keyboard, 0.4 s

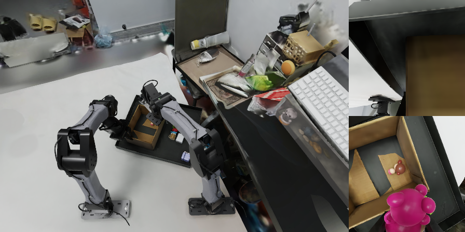R -63 798 473, -9 93 37, 63 -23 74, 44. L -200 870 388, 47 87 -14, 34 -3 94, 3. Camera 945, 1 86 51, 100 -2 0

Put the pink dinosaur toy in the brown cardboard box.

R> a23 f49 w11 i1 j1 x44 L> x3
